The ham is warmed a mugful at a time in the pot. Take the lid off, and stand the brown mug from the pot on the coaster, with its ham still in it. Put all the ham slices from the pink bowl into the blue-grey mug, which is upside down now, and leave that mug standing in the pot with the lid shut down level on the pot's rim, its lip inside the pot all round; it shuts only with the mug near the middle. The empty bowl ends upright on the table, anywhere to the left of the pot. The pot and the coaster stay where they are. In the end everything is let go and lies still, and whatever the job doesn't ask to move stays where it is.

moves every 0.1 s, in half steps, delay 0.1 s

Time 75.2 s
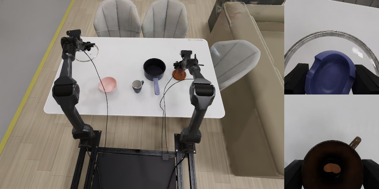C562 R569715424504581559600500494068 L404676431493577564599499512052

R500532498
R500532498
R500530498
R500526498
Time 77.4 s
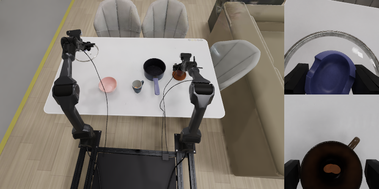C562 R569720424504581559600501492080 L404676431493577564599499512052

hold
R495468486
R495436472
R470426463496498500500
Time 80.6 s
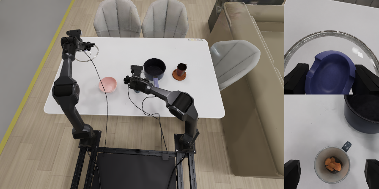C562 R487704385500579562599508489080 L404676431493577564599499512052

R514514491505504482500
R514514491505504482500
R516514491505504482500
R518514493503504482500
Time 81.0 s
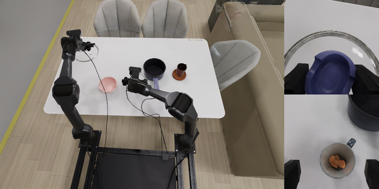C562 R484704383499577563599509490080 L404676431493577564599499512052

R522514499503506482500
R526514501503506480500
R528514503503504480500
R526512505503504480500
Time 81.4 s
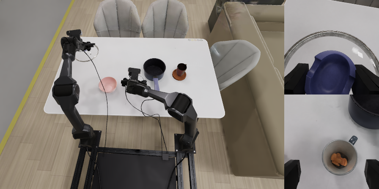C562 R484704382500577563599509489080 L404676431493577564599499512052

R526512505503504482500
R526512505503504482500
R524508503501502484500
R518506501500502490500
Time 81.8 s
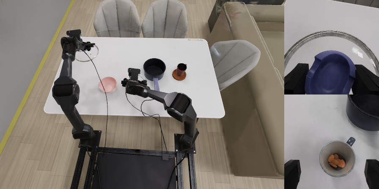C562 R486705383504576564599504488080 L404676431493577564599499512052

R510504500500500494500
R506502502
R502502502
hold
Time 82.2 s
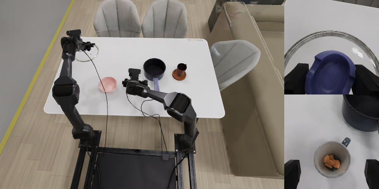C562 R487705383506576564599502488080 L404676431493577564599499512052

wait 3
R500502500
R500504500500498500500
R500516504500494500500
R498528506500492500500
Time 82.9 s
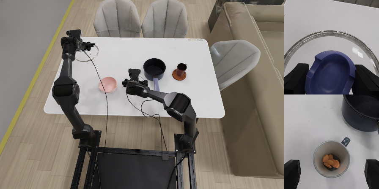C562 R487706382507577564599500489080 L404676431493577564599499512052

R497542512500492500500
R499552520500494502500
R499558524
R499558526
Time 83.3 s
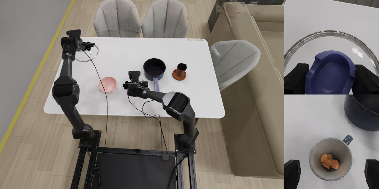C562 R487714384505577564600498494080 L404676431493577564599499512052

R499550522
R501542520
R501526514
R500514510
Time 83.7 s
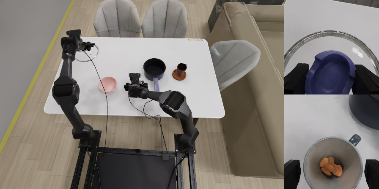C562 R487722387504577564600499495080 L404676431493577564599499512052

R502504506500502504495
R502500502500502504495
hold
hold
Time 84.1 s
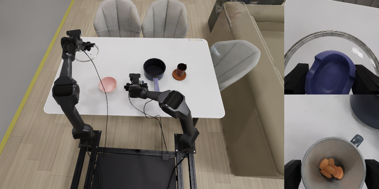C562 R487723388503576564600499496076 L404676431493577564599499512052

hold
hold
hold
hold
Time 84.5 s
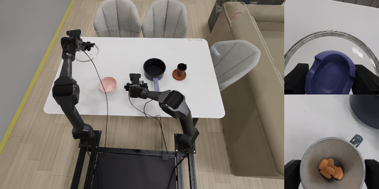C562 R487723388503577564600500495075 L404676431493577564599499512052

R500496500500500502460
R500496500500500502460
R500498500500500502460
R500498500500500502460
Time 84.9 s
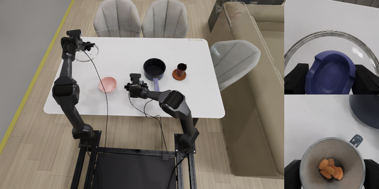C562 R487723388503577564600500495069 L404676431493577564599499512052

R498498500500502500460
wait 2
R498470500500494500490
R498442500502486500490
R498412500502480500490
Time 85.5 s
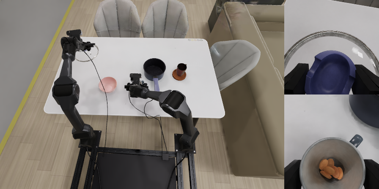C562 R487721387501577563600501497069 L404676431493577564599499512052

R498392502504476500490
R498388502504474500490
R498388502504474500490
R496396502504474500490
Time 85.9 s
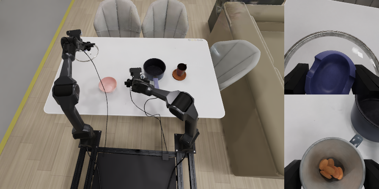C562 R488705387495577563600500508069 L404676431493577564599499512052

R492402502504474502490
R490434502504480502490
R488462505504486504490
R486482507504492504490
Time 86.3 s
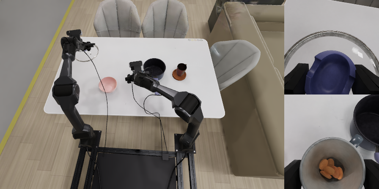C562 R489694387490578562599499517069 L404676431493577564599499512052

R484488507504494506490
R484486507504494506490
R482486509504494506490
R484486509504496506490
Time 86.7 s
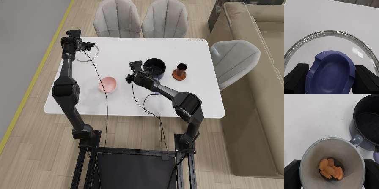C562 R489694387490578562598499518069 L404676431493577564599499512052

R486490507504496506490
R490496504
R494500502
hold
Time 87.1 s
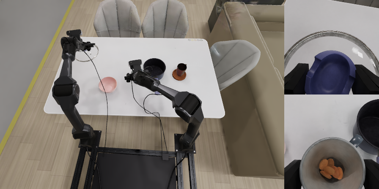C562 R487692388486576563598501520069 L404676431493577564599499512052

hold
hold
R517504525498498498490
R532508550494496496490
R535508552494496496490
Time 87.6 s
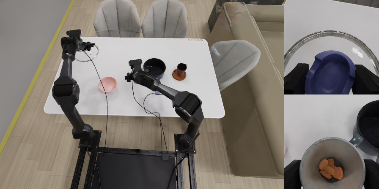C562 R490693391487577562598501520069 L404676431493577564599499512052

R537506556496496496490
R537504558498494498490
R541502566498494500490
R531500551498494502490
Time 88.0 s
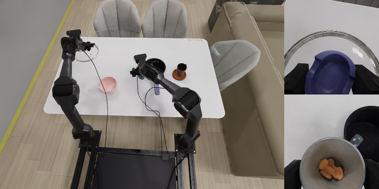C562 R498695401488579560598498522069 L404676431493577564599499512052

R532498548500494502490
R535494552502494504490
R541492562504494504490
R530490549504496506490
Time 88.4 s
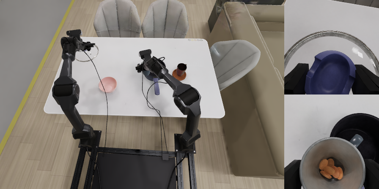C562 R505696410488580559597497524069 L404676431493577564599499512052

R532488546506496506490
R536484548508494508490
R545482558510494508490
R532482544508496508490
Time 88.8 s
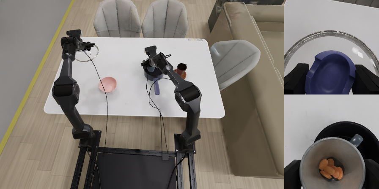C562 R514697418487579559596496527069 L404676431493577564599499512052

R526502539508496508490
R522520537506494510490
R511544529507496512490
R503562520505498512490
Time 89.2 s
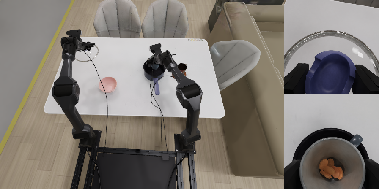C562 R520701424485578560596496529069 L404676431493577564599499512052

R490544508504500510490
R484536507504500510490
R484528507507500512490
R484526507507502512490
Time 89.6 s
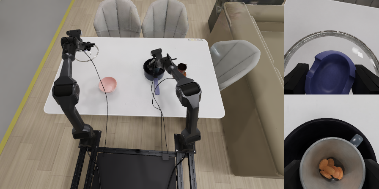C562 R521712425484579560595496530069 L404676431493577564599499512052

R488516505507502512490
R488512505505502512490
R488506505505504512490
R488504507504504510490
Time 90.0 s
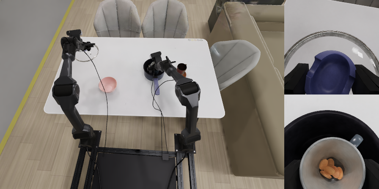C562 R521717425483579559595497531069 L404676431493577564599499512052

R490504504504504510490
R490502504504504510490
R490502504506504510490
R490500504506504510490
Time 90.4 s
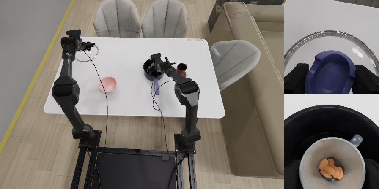C562 R520721425483579559595497531069 L404676431493577564599499512052

R490498504506502510490
R490494504504502508490
R492494502502504508490
R492494502502504508490
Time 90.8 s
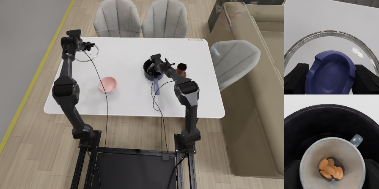C562 R520722425482578561595497531069 L404676431493577564599499512052

R492494502502504508490
R492494502502504508490
R492492500502504508490
R494494500502502508490
R494494500
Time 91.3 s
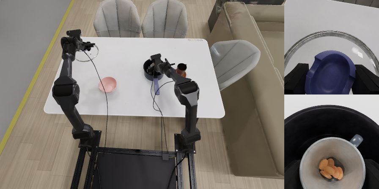C562 R520722425482577561595498530069 L404676431493577564599499512052

R494494498
R498494500
R500494500
R500494500
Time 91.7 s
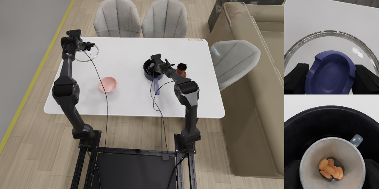C562 R519722425481577561595500530069 L404676431493577564599499512052

R500496500
R500496500
R500496500
R500496500
R500496502
hold
R500496502
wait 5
R500498500500500500514 L527502513500506500490
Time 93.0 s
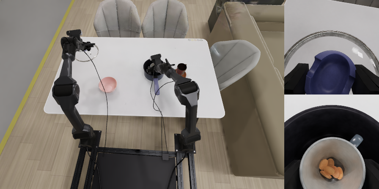C562 R519722425481577561595500530069 L404676431493577564599499512052

R500498500500500500512 L553504527500512500490
R500498500500500500510 L559504529500514500490
R504486492 L571510529498516500490
R505474482 L575512526498518500490
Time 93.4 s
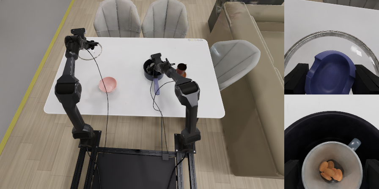C562 R519719426480575563595500530080 L412676436497576565600499506052

R509460476 L583512528498518502490
R507472478494500498500 L565508519500516502490
R523478475494504496500 L569508515500516500490
R539476474492506496500 L573508514500516500490
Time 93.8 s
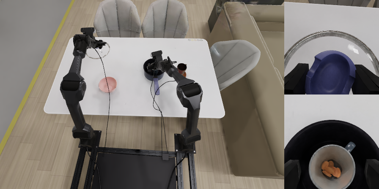C562 R520710424480574564595500530080 L424679440503577564600499497052

R551470473492510498500 L583504518500518500490
R543484478492508496500 L571504513500514500490
R551494477492510496500 L572506508500516500490
R561502475490512498500 L576506506500516500490
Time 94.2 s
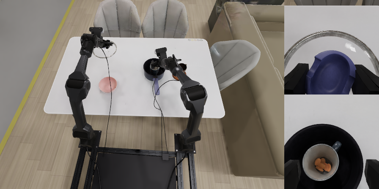C562 R527702422483573566597500525080 L435681443508577564599499489052

R573502474490516498500 L584506506500518502490
R559508479490512498500 L570502503500514500490
R557510477490512498500 L572502498500516500490
R561510473490514498500 L576502496500516500490
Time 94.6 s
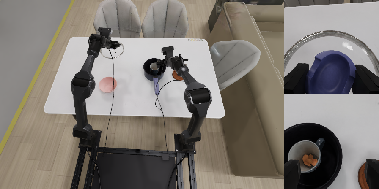C562 R537697419488573567598500518080 L447684445513577562598499481052

R571506469490516498500 L584502496502518500490
R555512473490512498500 L572498492502514500490
R555512471490512498500 L574498490502516500490
R558514467488514499500 L576498488502516500490
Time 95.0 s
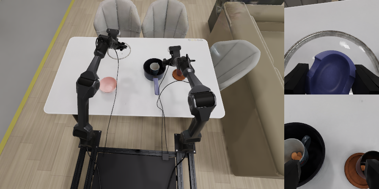C562 R547693416493573568599500511080 L459687445518577561596499473052

R568512463488516499500 L584498488502518500490
R553516471488514501500 L567496487502514500490
R547518472490512500500 L569498483502514500490
R545522470488512501500 L575498480502516500490
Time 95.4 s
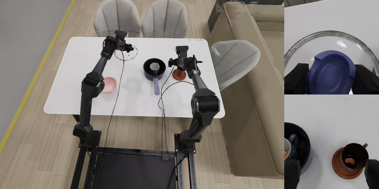C562 R556689412498573568600500503080 L471690444522577559594500465052

R548522466488512501500 L583496478502518500490
R539526472488510501500 L567492479502514500490
R521532483488506501500 L567494475502514500490
R508536492488502501500 L571494473502514498490
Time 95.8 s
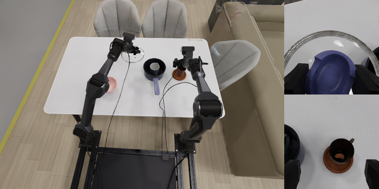C562 R562686408502573569600500497080 L483693442527578557591500458052

R502540494488500501500 L579494470502516498490
R502540494488500501500 L565492473502514498490
R502540494488500501500 L565492469502514498490
R502538496488500501500 L568492465504516498490
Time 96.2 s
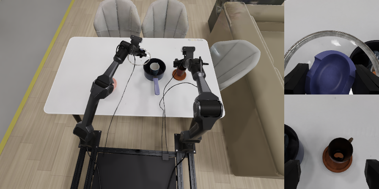C562 R562687408501573568600500497080 L494696438531578555587500451052

R500534496488500501500 L576492462504518498490
R500526498492500500500 L565488469504514498490
R500518498 L569488469506514496490
R500508500 L570490465506516496490
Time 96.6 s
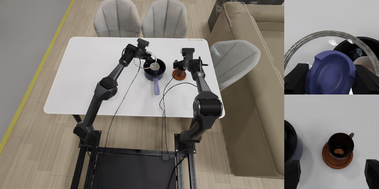C562 R563690407501576565600500497080 L504699434534578553584500446052

L576488462506516496490
L559482473508512494490
L549492478506510496490
L537498482504508496490
